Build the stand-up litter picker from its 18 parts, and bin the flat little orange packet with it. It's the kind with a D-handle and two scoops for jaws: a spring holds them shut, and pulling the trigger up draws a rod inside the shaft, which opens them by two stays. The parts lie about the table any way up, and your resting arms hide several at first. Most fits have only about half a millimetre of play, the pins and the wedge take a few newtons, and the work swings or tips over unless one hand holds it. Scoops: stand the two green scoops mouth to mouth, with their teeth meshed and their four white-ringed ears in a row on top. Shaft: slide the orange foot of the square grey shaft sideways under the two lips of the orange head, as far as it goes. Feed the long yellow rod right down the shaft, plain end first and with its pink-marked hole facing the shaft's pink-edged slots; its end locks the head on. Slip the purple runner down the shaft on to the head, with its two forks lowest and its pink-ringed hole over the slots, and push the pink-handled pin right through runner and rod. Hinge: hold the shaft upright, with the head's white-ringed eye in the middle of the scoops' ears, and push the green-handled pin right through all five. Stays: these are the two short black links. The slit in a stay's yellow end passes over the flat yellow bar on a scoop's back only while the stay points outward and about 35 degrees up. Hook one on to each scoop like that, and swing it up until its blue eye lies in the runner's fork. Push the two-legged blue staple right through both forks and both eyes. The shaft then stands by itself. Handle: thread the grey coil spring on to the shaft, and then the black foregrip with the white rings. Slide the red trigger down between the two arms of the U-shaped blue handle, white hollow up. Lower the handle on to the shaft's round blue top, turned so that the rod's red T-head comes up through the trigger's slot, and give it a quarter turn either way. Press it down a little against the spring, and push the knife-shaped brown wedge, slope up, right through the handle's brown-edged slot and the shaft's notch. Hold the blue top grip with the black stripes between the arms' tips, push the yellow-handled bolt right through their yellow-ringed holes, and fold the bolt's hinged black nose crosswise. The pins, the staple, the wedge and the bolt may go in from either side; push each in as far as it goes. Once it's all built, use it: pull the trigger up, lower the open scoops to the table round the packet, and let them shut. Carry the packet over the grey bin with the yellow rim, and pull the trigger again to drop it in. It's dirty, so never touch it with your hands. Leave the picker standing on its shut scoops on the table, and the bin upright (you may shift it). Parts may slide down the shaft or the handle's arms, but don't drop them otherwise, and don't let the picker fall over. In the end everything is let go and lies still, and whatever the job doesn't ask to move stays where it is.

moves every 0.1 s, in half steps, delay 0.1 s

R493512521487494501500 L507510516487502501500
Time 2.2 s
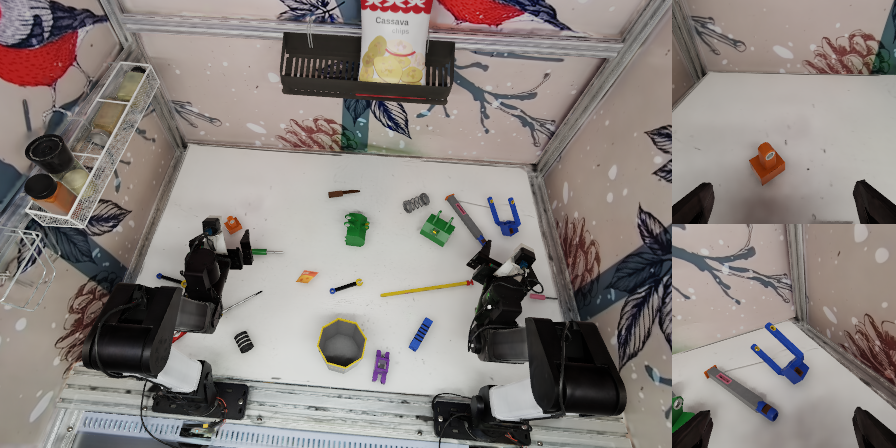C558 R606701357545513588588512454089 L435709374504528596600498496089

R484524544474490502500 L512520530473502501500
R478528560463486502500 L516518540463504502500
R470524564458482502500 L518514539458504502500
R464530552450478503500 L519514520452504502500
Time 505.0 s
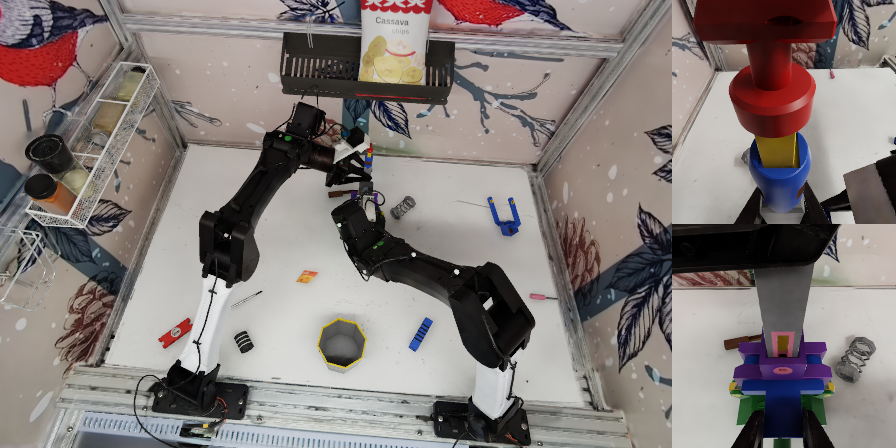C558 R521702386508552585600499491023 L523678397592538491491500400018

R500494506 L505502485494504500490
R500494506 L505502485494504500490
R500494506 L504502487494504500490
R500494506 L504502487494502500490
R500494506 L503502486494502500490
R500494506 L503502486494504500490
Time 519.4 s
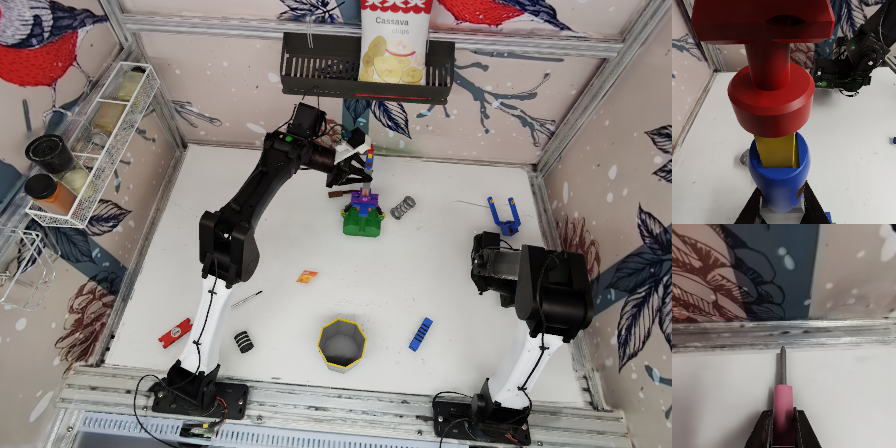C558 R633732339586550488488497401012 L524678396592538491490501401018

R422410522508478503490
R409420532514470503490
R409442526514468506490
R426466513508472506490
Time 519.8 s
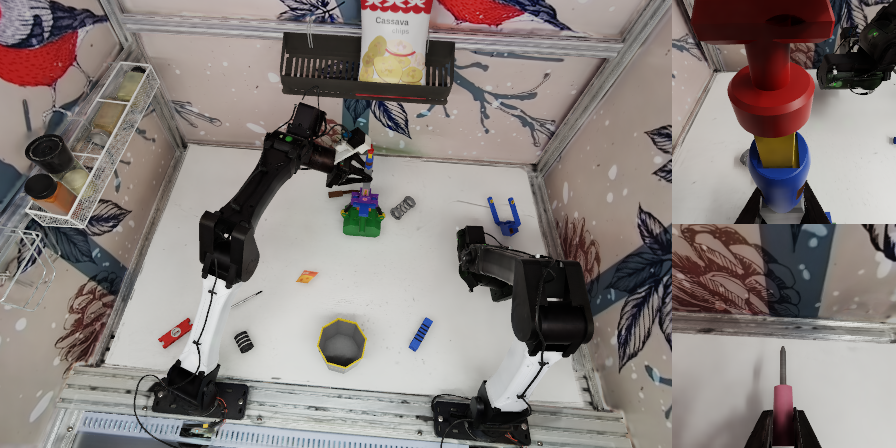C558 R620721344587550505504502400012 L524678396592538491490501401018

R426474510507472507490
R420472515508468509490
R425472520508470509490
R422470522508468509490
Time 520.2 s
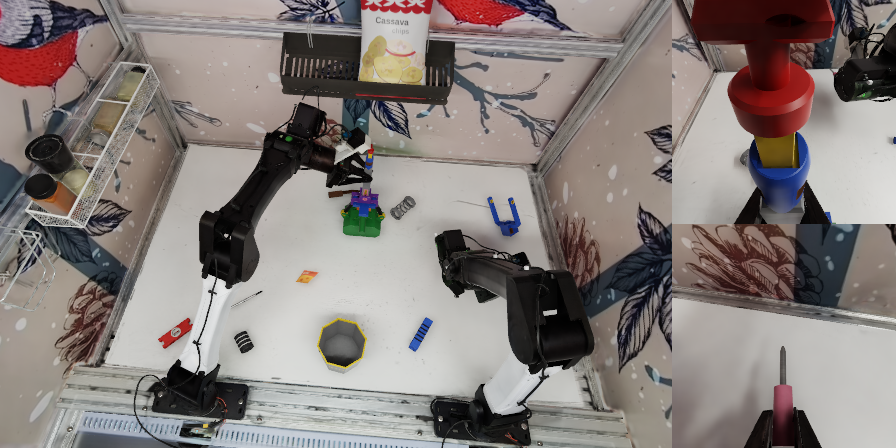C558 R608718346584551519520503402012 L524678396592538491490501401018

R419472525508466509490
R423474521508468509490
R419472522510466510490
R417470524510466510490
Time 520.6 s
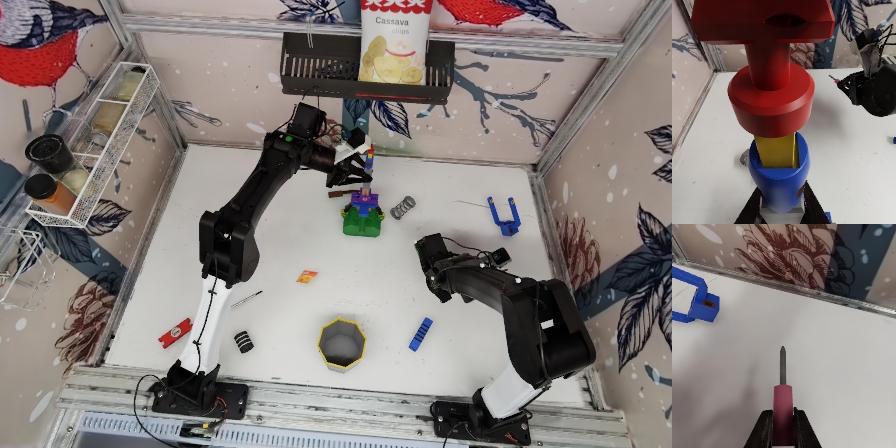C558 R596716349578552534537505407012 L524678396592538491490501401018

R422470522510468510490
R417470524510466510490
R415470524510464510490
R420470524510466510490
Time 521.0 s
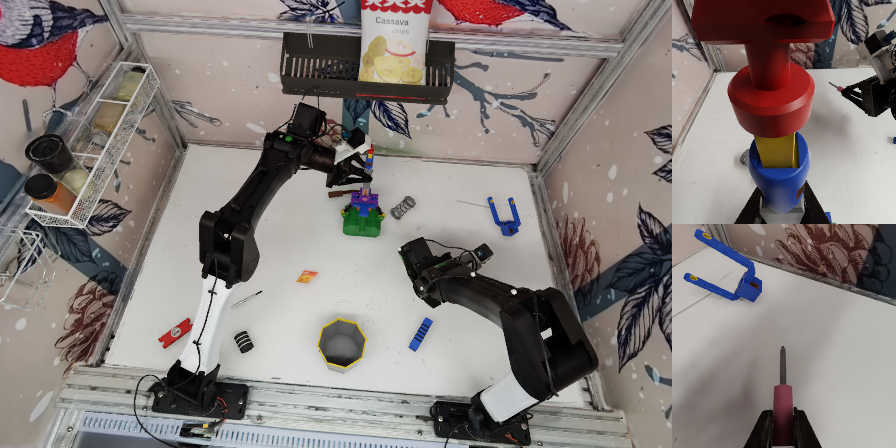C558 R584713351570553548552508415012 L524678396592538491490501401018

R416468525511466512490
R412466527511464512490
R416468525510466513490
R412464527510464513490
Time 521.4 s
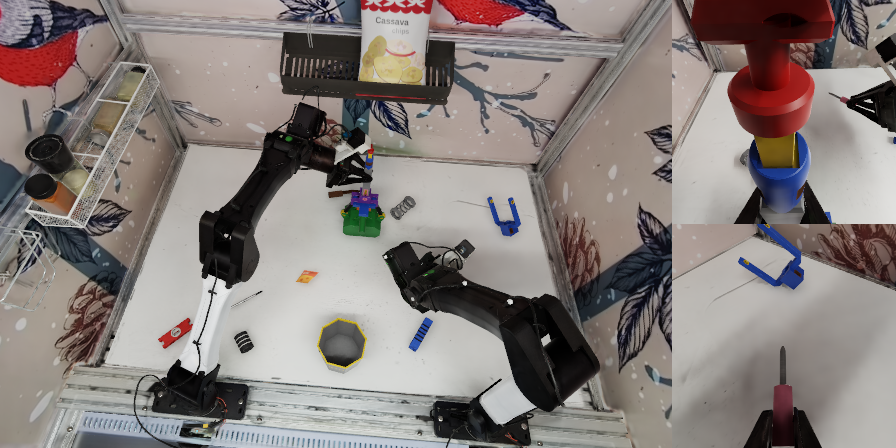C558 R572711354560553560566510426012 L524678396592538491490501401018

R407462528512462513490
R410460528512464513490
R405458531514462514490
R402456531512462516490
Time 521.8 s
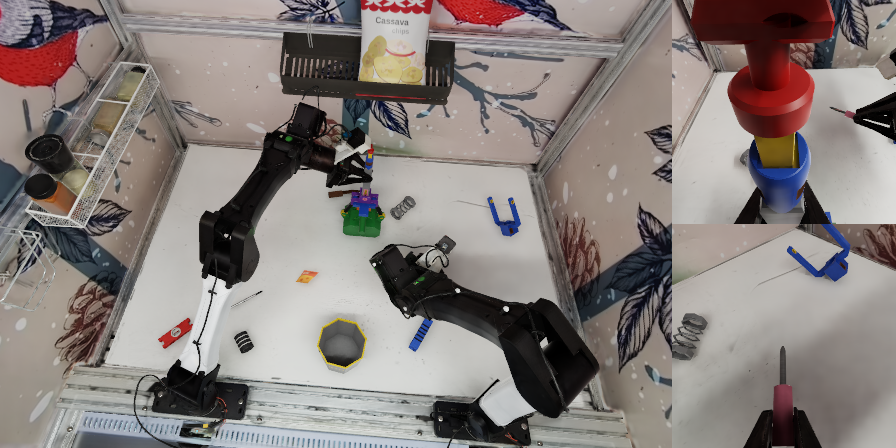C558 R561710356548553570577512438012 L524678396592538491490501401018

R406454529512464516490
R400450532512462516490
R393444536515460516490
R396442536517462517490
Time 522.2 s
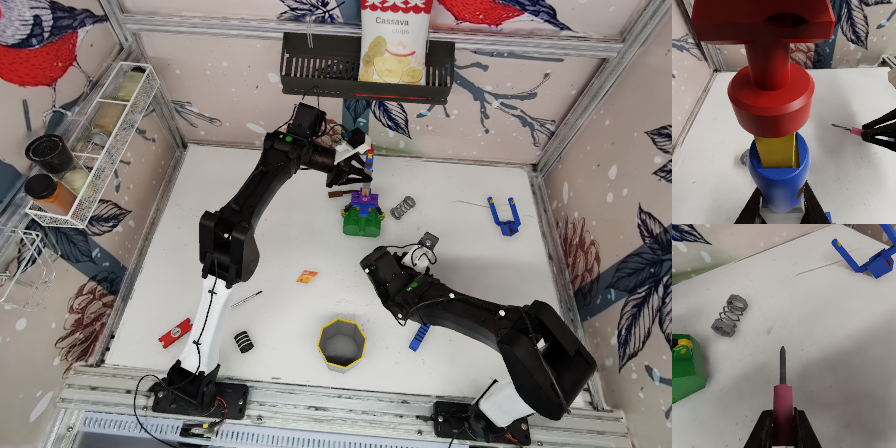C558 R550708358535553577587513452012 L524678396592538491490501401018

R390442536515460519490
R388444536514458517490
R395448535514460517490
R390448533514458517490
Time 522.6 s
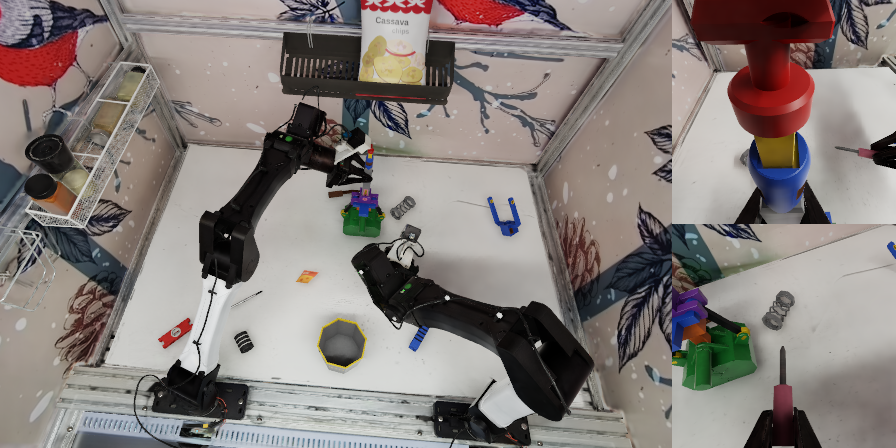C558 R537704361519551584593517468012 L524678396592538491490501401018

R392450532512460516490
R403448529512464516490
R417448538512470516490
R433452542512476516490
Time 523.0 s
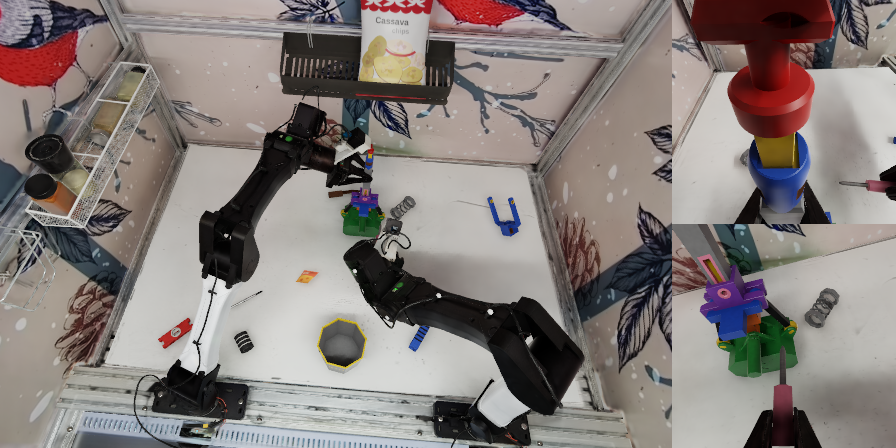C558 R527703364506551586596519482012 L524678396592538491490501401018

R441454545512478516490
R454456544511484514490
R467456543511488514490
R472454540511492514490
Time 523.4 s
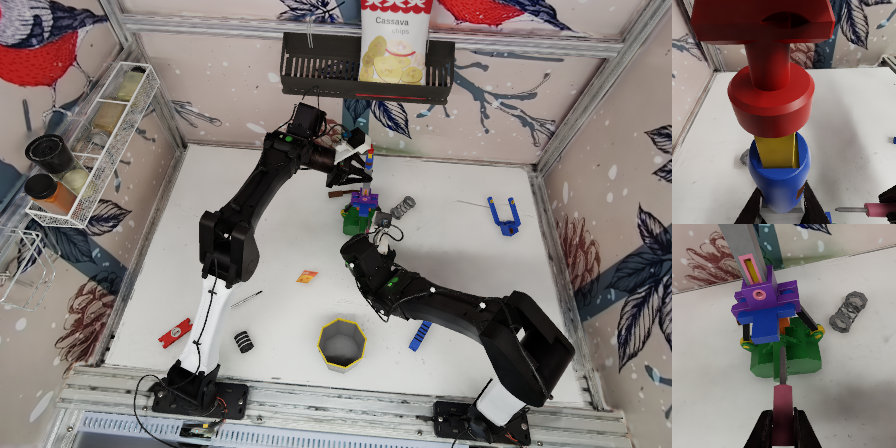C558 R523702368500551586597520488012 L524678396592538491490501401018

R475456538511492514490
R475458535511492514490
R474458536511492514490
R472456535511492514490
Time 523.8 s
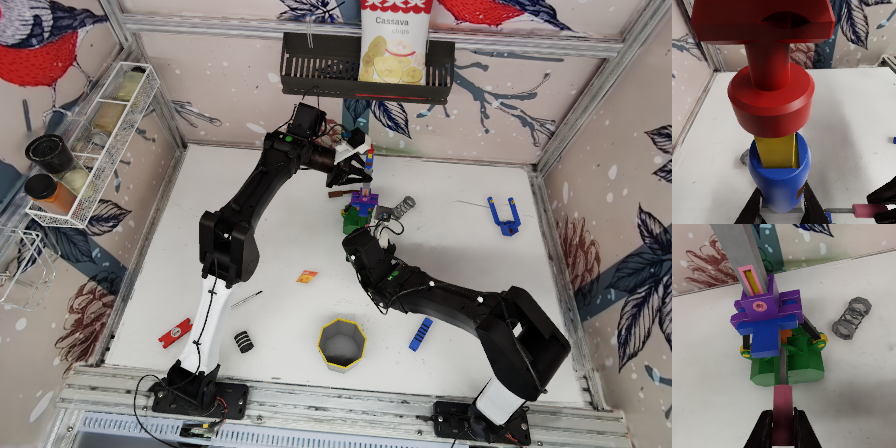C558 R523703371500551586597520488012 L524678396592538491490501401018

R473454529512494513490
R473454523512494513490
R473456521511492514490
R473456521511494514490
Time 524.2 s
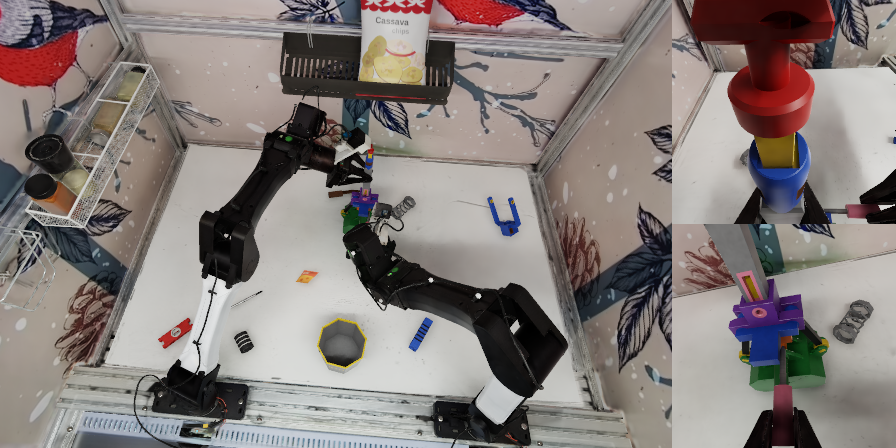C558 R523702373500551586597519488012 L524678396592538491490501401018

R471456519512494516490
R471456519512494516490
R474460516511494514490
R479468512508494511490
R486480505506496506490
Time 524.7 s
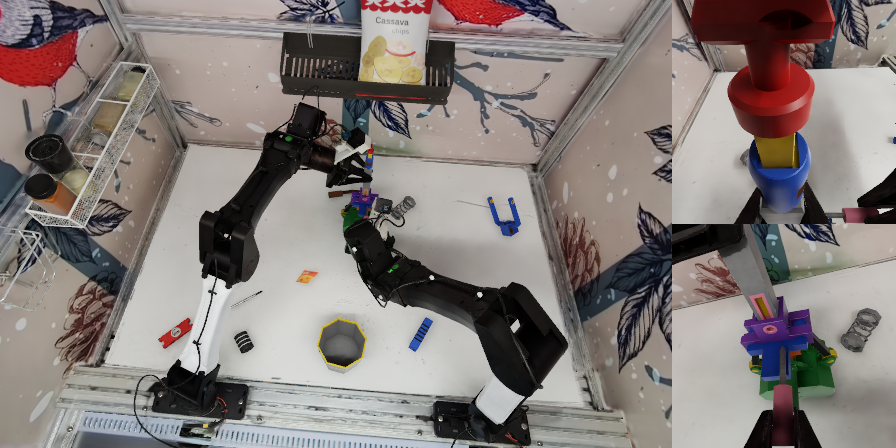C558 R521698376496547588596526491012 L524678396592538491490501401018

R497496497
R503502494
R504504496
R504504496
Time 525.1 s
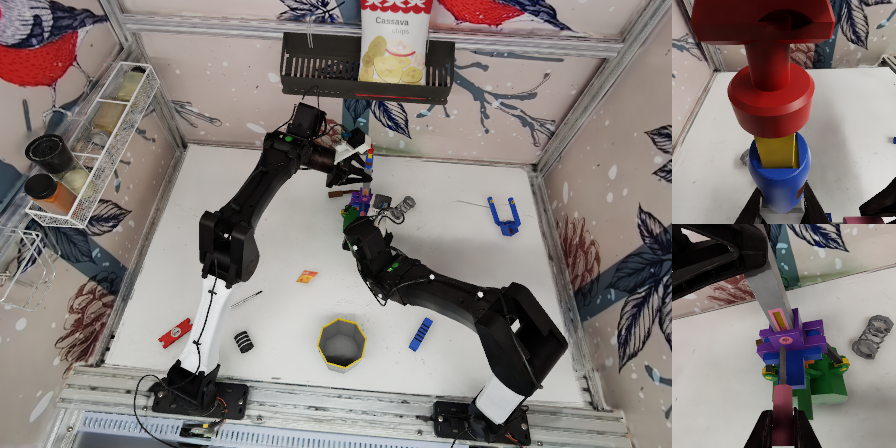C558 R520697376494546589596527492012 L524678396592538491490501401018

R504504496
R504504496
R504504496
R504504496
R504504496
R504504496
R506504497499504496490
R506502500499506493490
R506502503499506496490
R503498509
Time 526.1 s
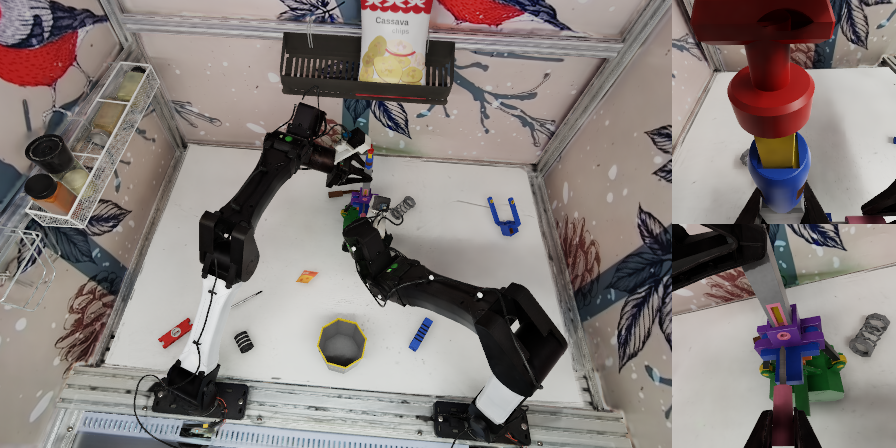C558 R520698375496547588597524491012 L524678396592538491490501401018

R501496513
R500494517
R500494520
R501494521
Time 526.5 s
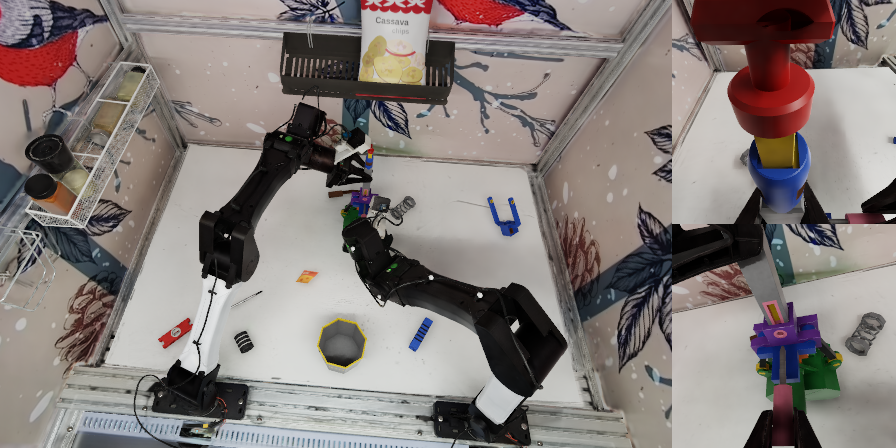C558 R520697375497547588597524491012 L524678396592538491490501401018

R500498523
R500502523
R500504520
R500504517
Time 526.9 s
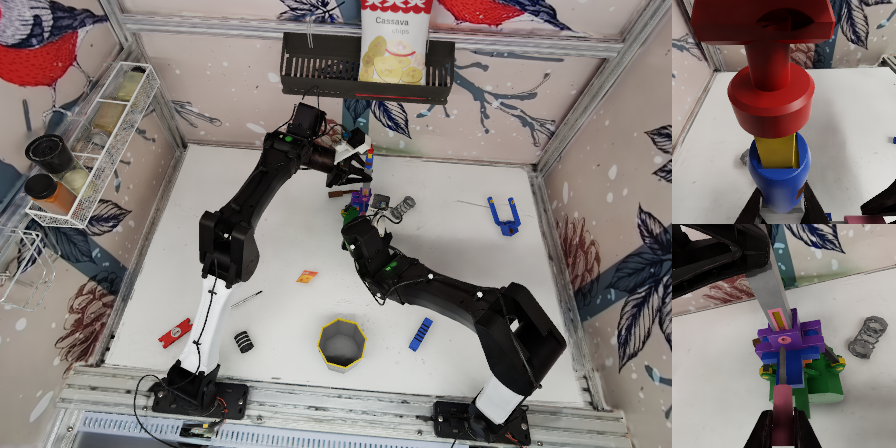C558 R520697376497547588597524491012 L524678396592538491490501401018

R498504516
R498502516
R498502516
R498502513
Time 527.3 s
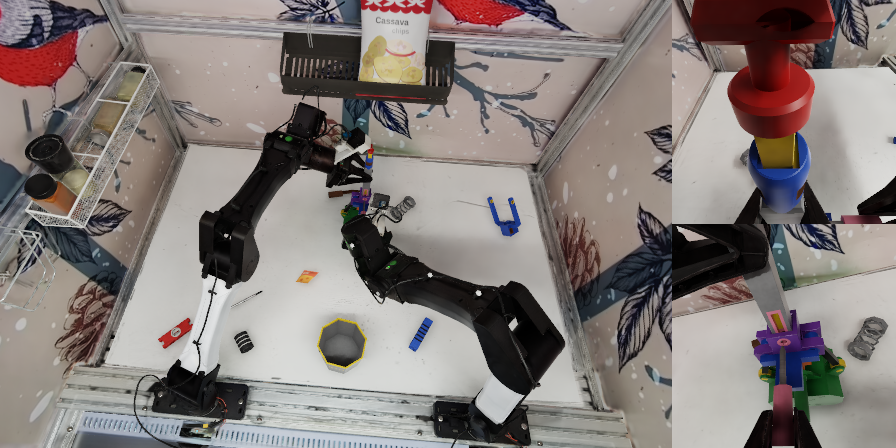C558 R520697377497547588597524490012 L524678396592538491490501401018

R498502507
hold
hold
hold
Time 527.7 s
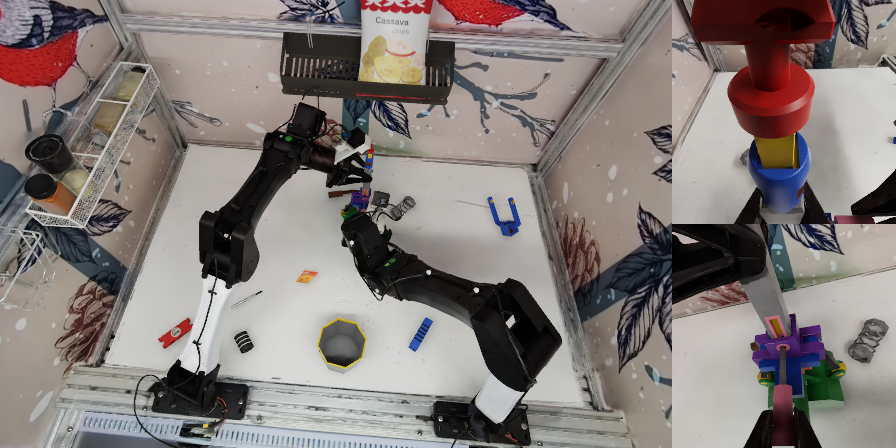C558 R520697378498547588597524490012 L524678396592538491490501401018

hold
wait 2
R503500503 L501498499
R505500509499502499490 L503500497
R507500513 L503500497497500500490
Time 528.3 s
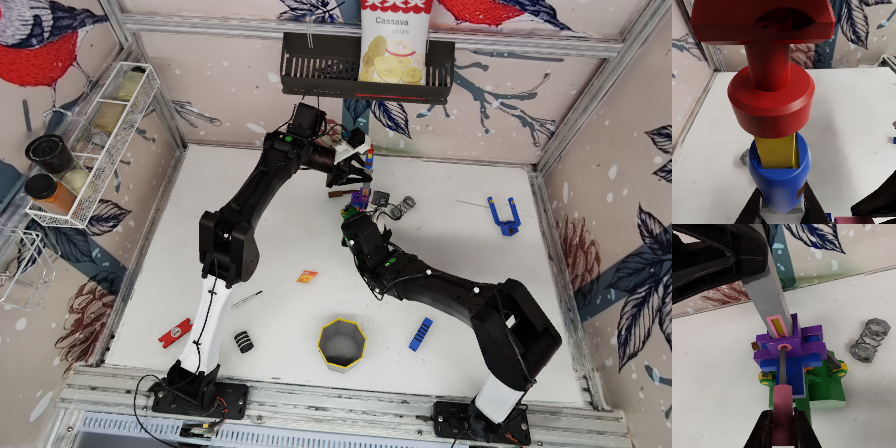C558 R520697379497547588596524490012 L524678396592538491490501401018

R504500516 L503500494
R503500514 L503500494
R504498516 L504500493
R504498516 L506500492497502500490
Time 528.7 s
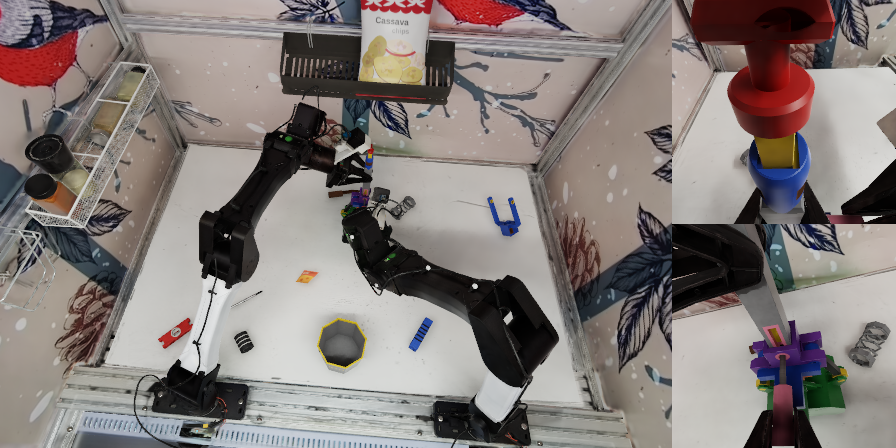C558 R521697381498548588597524489012 L524678396592538491490501401018

R504498516 L506500492
R503498511 L506500492
R503498506 L506500492
L506500492
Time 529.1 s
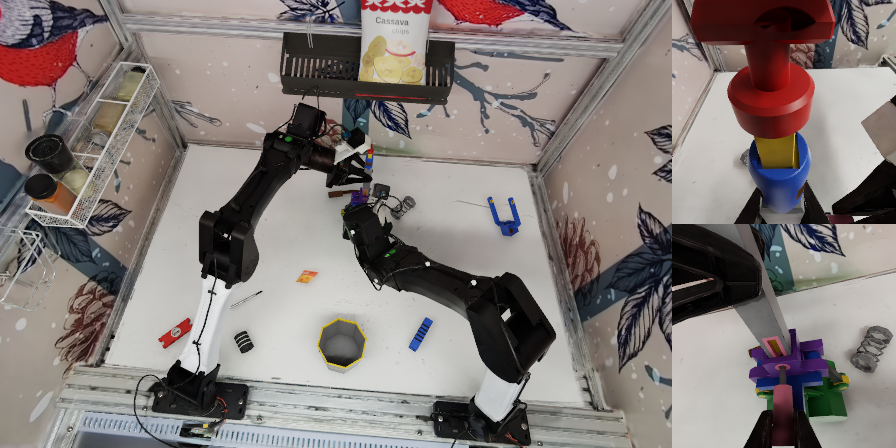C558 R521697383498548588597524489012 L524678396592538491490501401018

L506500492
L506500492
L504500493
L504500493
L504500493
L504500493
L503500494
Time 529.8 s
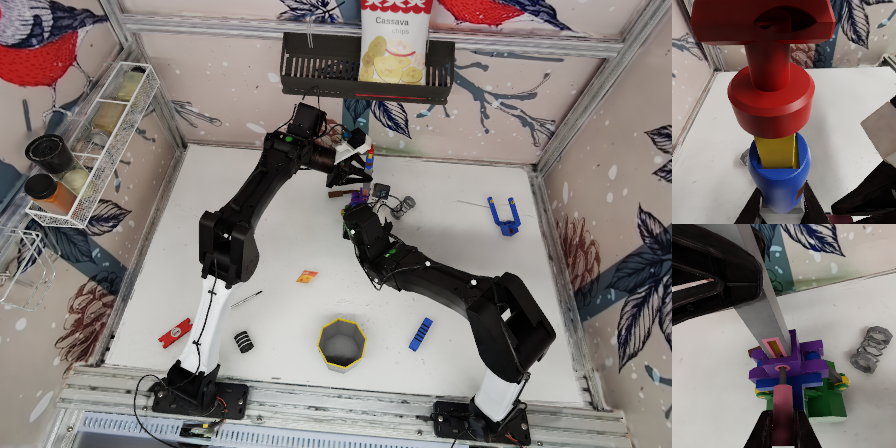C558 R521697383498548588597524490012 L524678396592539491490501400018

L501500496
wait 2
R503498506 L501498496496502499490
R504498513503502500490 L502500493
R505496517 L503500492494502500490
R507496521 L504502490493504498490
R505494523 L504502490493504498490
R507494524 L504502490492504497490
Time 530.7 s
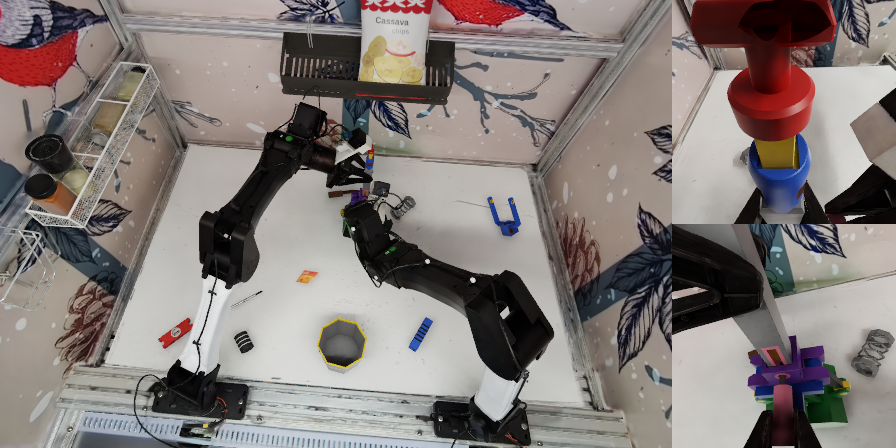C558 R521697385498548588597523490012 L524678396591540491490501400018

R507494519 L503502492493504496490
R505494511 L503500492493504496490
R505494509 L503502492493504496490
R504494507 L503502492492504497490
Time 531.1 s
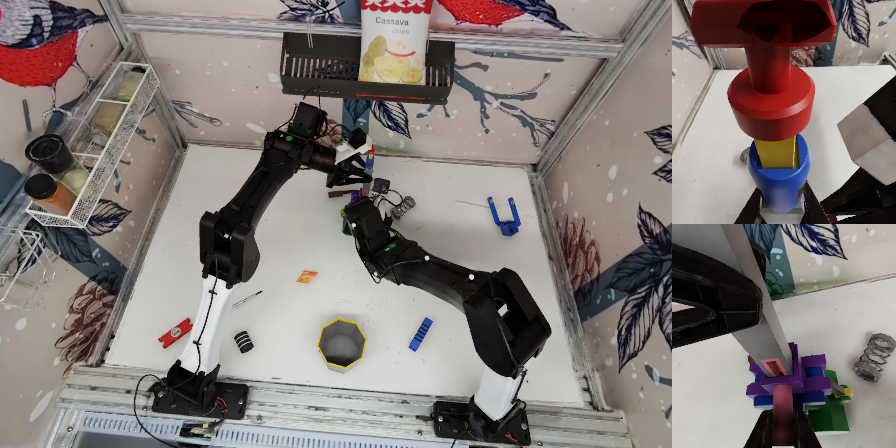C558 R521697386498548588597523490012 L524678396591540491490501400018

R504494507 L503502492493504496490
R504494507 L503500492493504496490
R504494507 L502500490493502496490
R506494506 L502500490494502497490
R504494504 L502502490493502498490
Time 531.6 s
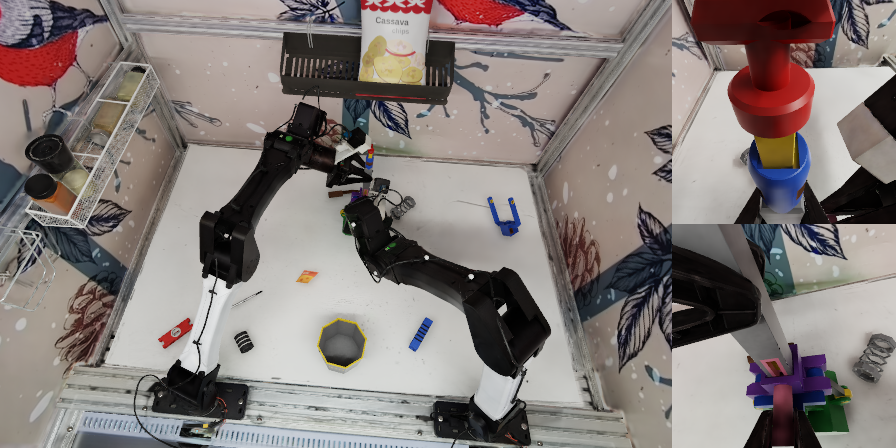C558 R521697387498548588597523490012 L523678396592537491490500400018

R504494504 L506502489
R506496503 L506502489
R506496503 L506502489
R504496504 L506502489
R504496504 L504502490
R504496504 L504502490
R503496503 L504502490
R503496503 L504502490
R503496503 L503502492
R503498500 L501502496499500501490
R501500499500500500490 L499500499
R501500499500500500516 L497500503500498503490
R501500499500500500516 L497500506503498503490
R501500499500500500513 L494500508
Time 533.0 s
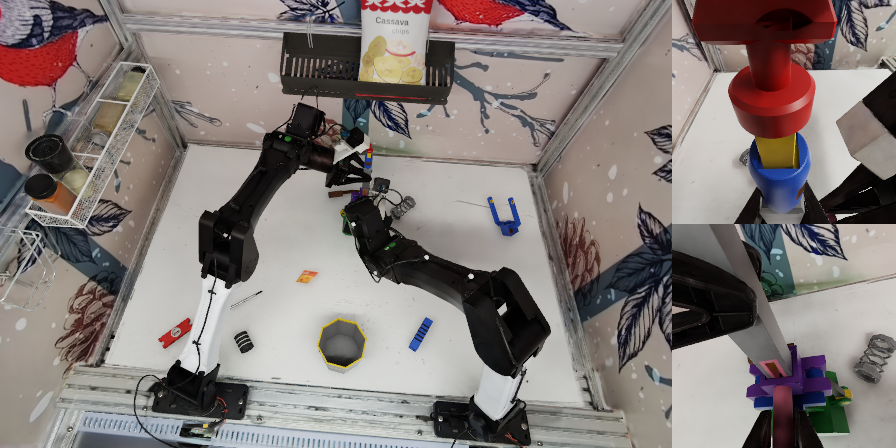C558 R524695389500545589596525487026 L524678395592538490490498401018

R485514484494494497500 L493498518508496500490
R476520478492490497500 L490498521508496500525
R479520481492490497500 L490500521510496499525
R482518481492492497500 L491498525513496499518
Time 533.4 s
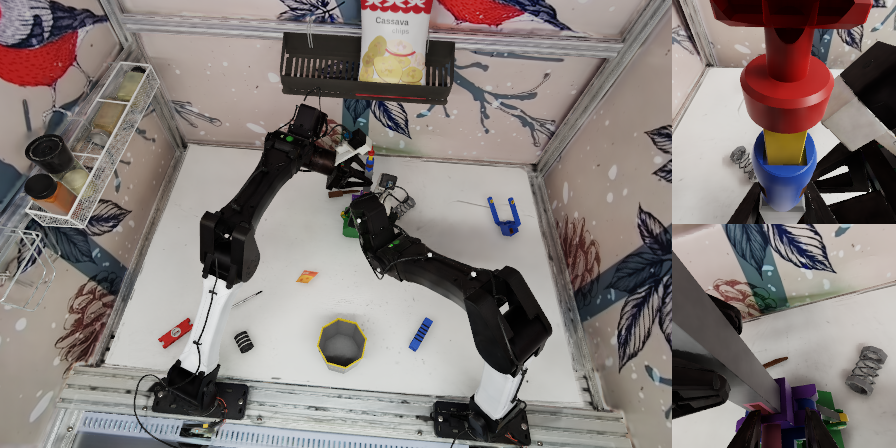C558 R524694389501544590596525487027 L524680392591540487489491401041

R488518484492492497500 L489486538523496495500
R493518487492494497500 L488476545528494492500
R497514491493496498500 L492476544530496491500
R500510494 L494476539528496492500
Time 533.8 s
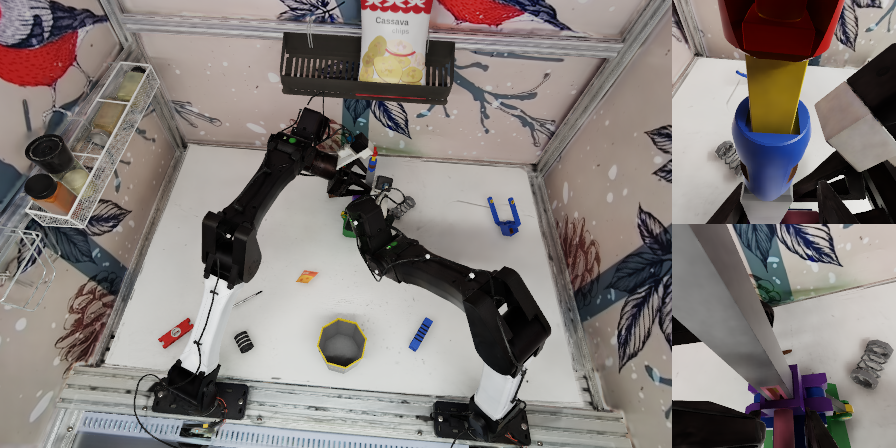C558 R523696388499547588596524488027 L524681392590540486489490401042

R500506497 L494480534524496493500
L497482525520498495500
L501484516514500495500
L503488506509500497500
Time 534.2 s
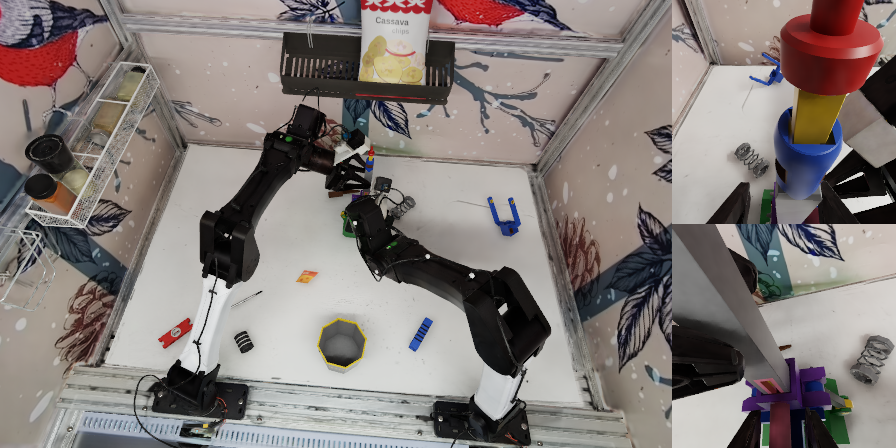C558 R522697387499548588597523489027 L523679396591539491491499400042

L503494503
hold
hold
hold
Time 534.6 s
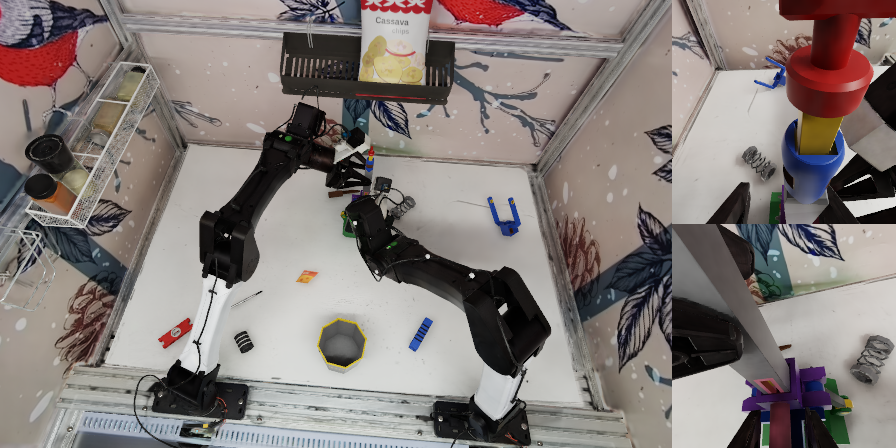C558 R522697387499548588597523489027 L523678397592539492491501400042

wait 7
R502488487 L486494491
R501476475 L471488487
R502458453 L444478488
R503432439 L421456490
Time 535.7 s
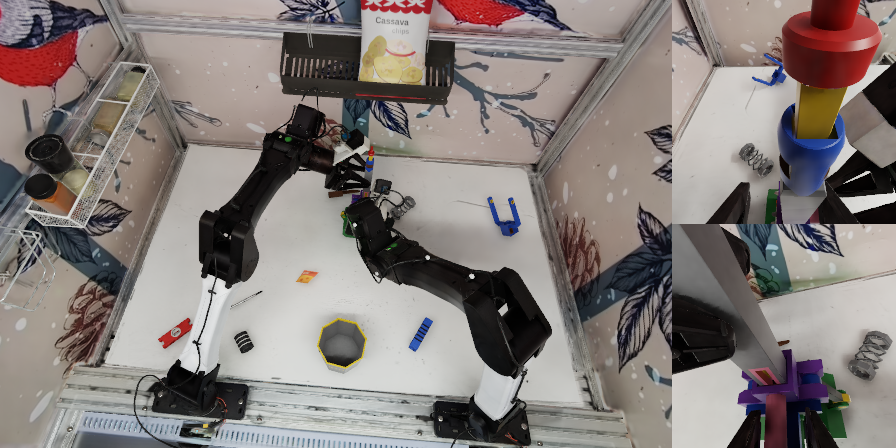C558 R522698384498550587597522490027 L521681396591540491491497400042

R533436454491510508533 L417452477496490501500
R566456473477518514533 L426460457489482505500
R589486492463524516517 L442476437480476511500
R596498502457526519500 L452486441481468512500
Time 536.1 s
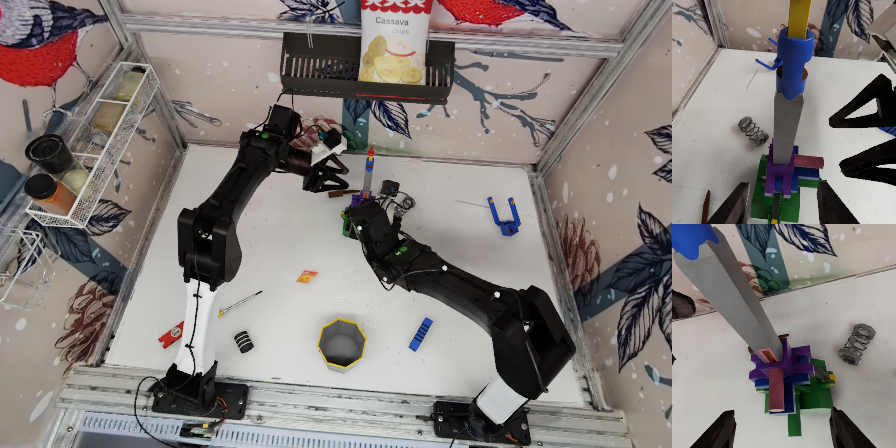C558 R528691379500555583595526483059 L507679392589544495500489401042

R592500500454524522500 L457502450478464515500
R584502495453520523500 L457516452474460516500
R577506493451518524500 L458518457474458516500
R574516493449518524500 L456520454473458518500
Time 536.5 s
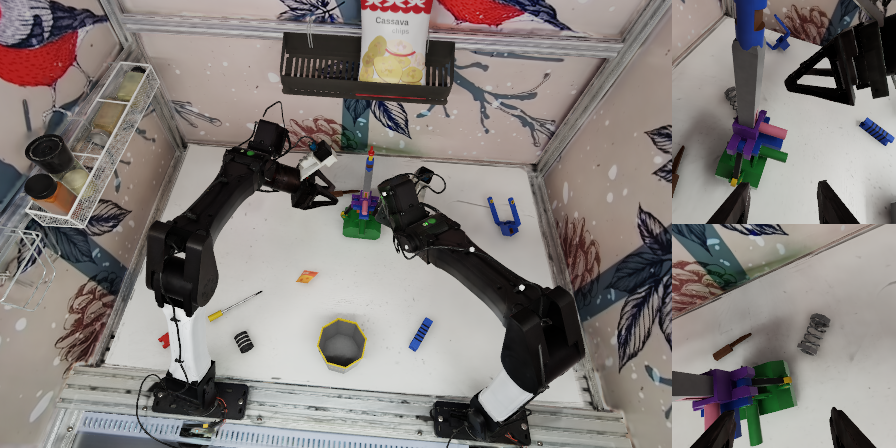C558 R544689382504571571588531464059 L500682381585553503519475405042

R554542504446516527500 L454518452474456519500
R538564511443514527500 L454518452474456519500
R512582519446512527500 L457520452474458519500
R495584524450510529500 L458522457474462516500
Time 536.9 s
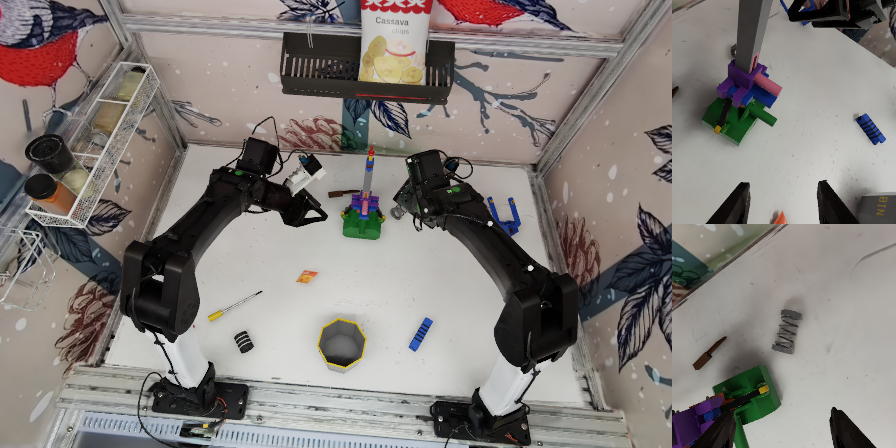C558 R553695387501585552580531448059 L493686372577563511541464416042

R487570518460506525500 L465520467478468515500
R487564524463508525500 L465524464478468515500
R485562528464508526500 L463524458476468515500
R490556529467508523500 L466522455477472514500
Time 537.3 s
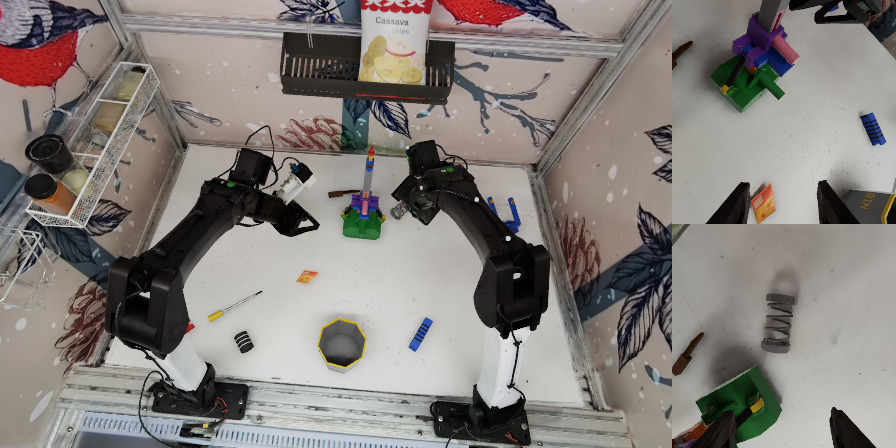C558 R551707394492593537574530440059 L487690368570570515556459428042

R494564525464510523500 L461524448474468516500
R494568520461510523500 L457530441471464519500
R493546507470506518500 L452536433467460521500
R497530489477504511500 L448538431466458522500
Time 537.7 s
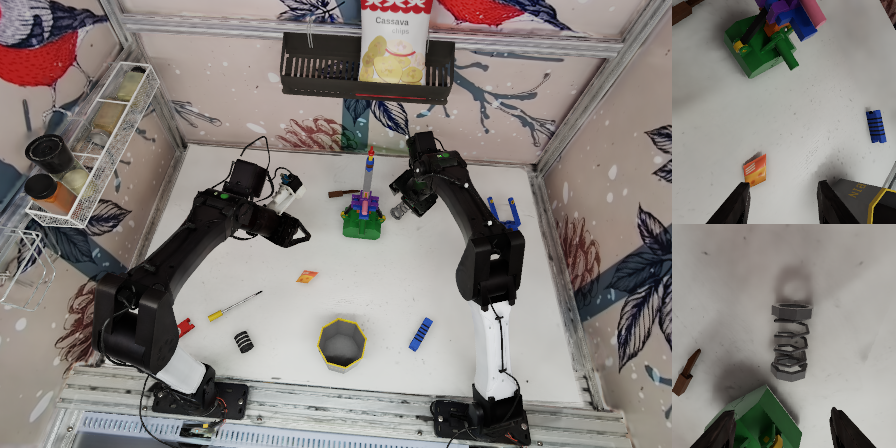C558 R550716402484595526568530433059 L481693360562577516570456444042

R499512470483502505500 L446540432464458523500
R500500480490502504500 L445542431463456522500
R502498487493502504500 L445542428461456523500
R502498487494500503500 L445542425461456523500
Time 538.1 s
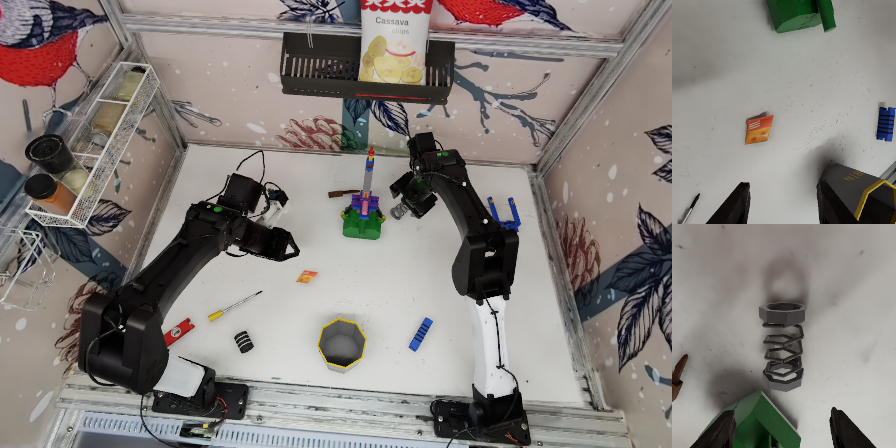C558 R550718400483596521567527431059 L474698351551585514583456467042

R502498490 L443542427463456525500
R500498494 L442542425463456525500
L439544422463456525500
L439542422461456526500
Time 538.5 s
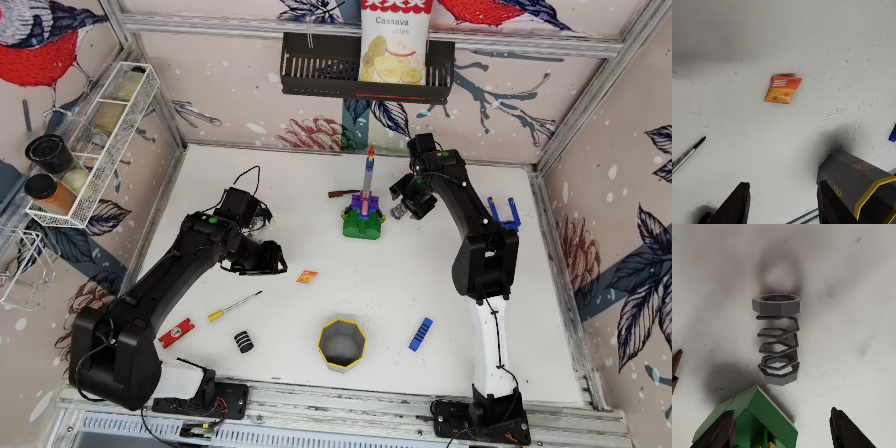C558 R550718399482596519567526430059 L467702342539592508592461492042

L438542421461456526500
L438542421461456526500
L437542417460456525500
L435540418458454526500
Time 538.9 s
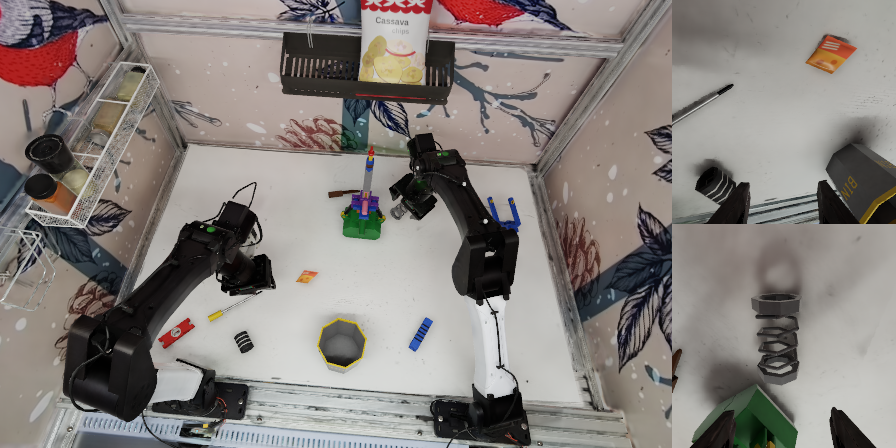C558 R550718399482597519567526430059 L460707332529596498595471515042

R501496501 L450528437470466521500
R500494503 L455526438473470521500
R500494503 L457524441474472519500
R500494503 L456524440474472519500
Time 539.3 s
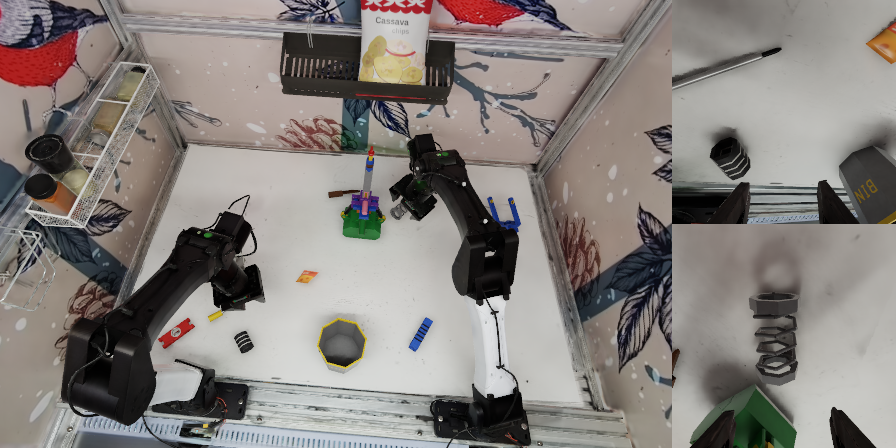C558 R550719398482597519567526430059 L455711325523597490593481533042

R500494503 L463518450478478515500
R500494503 L467516454480480514500
R500494503 L470514457481482512500
R500494503 L471516456481484512500
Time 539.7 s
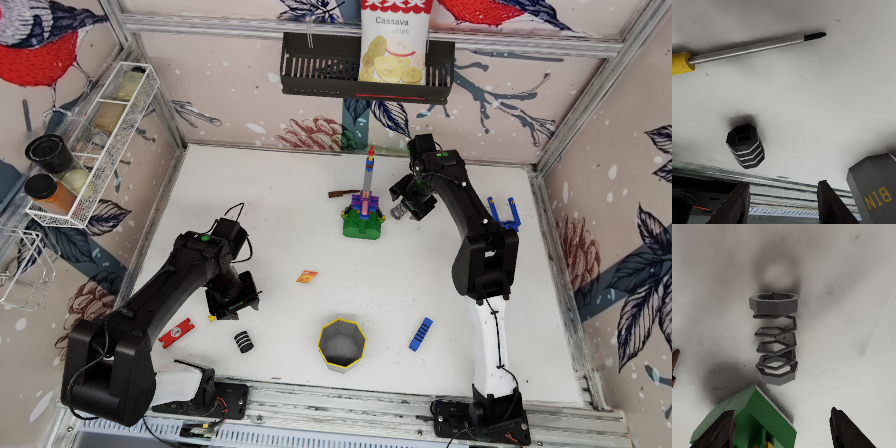C558 R550719398482597519567526430059 L451713322520597485589488543042

R500494503 L473516454483486514500
R500494503 L474514456484488512500
R500496503 L473512457484488512500
L474512458483486511500
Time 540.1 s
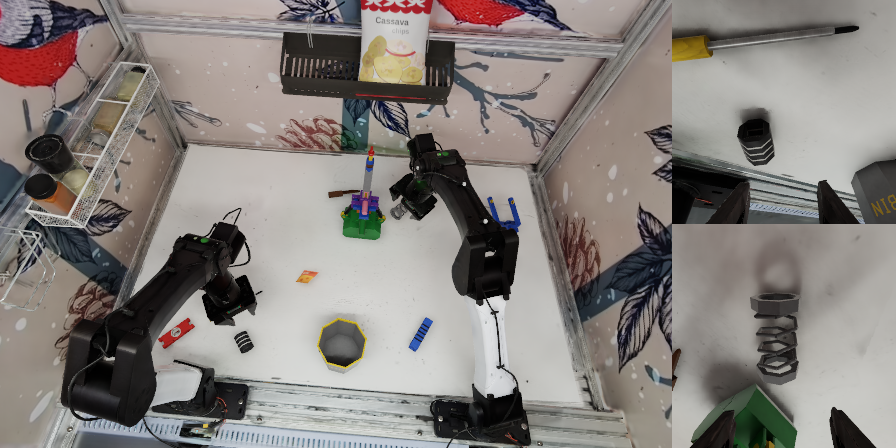C558 R550718399482597519567526430059 L450714319518597481587493548042

L475510460486488511500
L478510463487492510500
L482508467489494508500
L482506470489496508500
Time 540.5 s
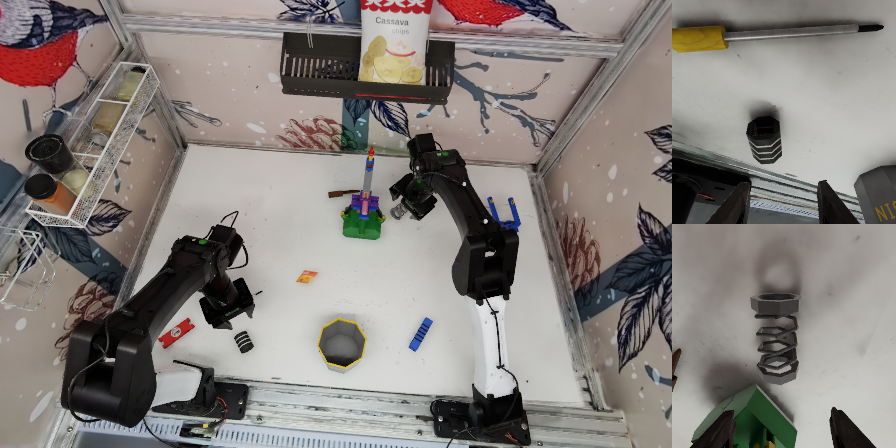C558 R550718399482597519567526430059 L448715318517596480586495551042

L484506471490496507500
L484506471490496507500
L486504474491498505500
L492500483496498504500
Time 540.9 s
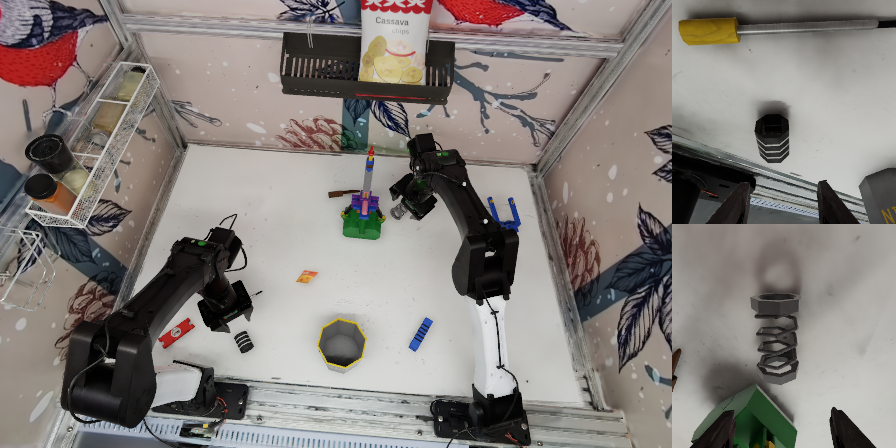C558 R550718399482597519567526430059 L447715315516596477585499552042

L496500493
hold
hold
hold
